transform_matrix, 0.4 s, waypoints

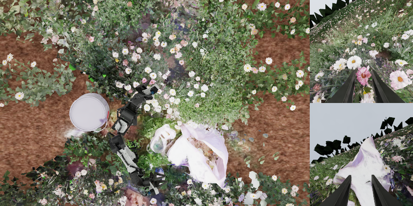R 229 -246 367, 96 21 19, 27 -88 -38, 44. L 143 357 525, 55 73 -41, 66 -68 -33, 36. Camera 126 266 2015, 2 -2 -100, 100 0 2
right matrix: -0.083 0.272 0.959 0.229 -0.420 -0.882 0.214 -0.246 0.904 -0.385 0.188 0.367; gripper: 0.044
left matrix: 0.520 0.655 0.548 0.143 0.091 -0.681 0.727 0.357 0.849 -0.328 -0.414 0.525; gripper: 0.036

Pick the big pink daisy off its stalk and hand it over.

right matrix: -0.085 0.272 0.958 0.229 -0.418 -0.883 0.214 -0.246 0.904 -0.383 0.189 0.367
left matrix: 0.520 0.661 0.541 0.142 0.096 -0.675 0.731 0.358 0.849 -0.328 -0.415 0.526; gripper: 0.026
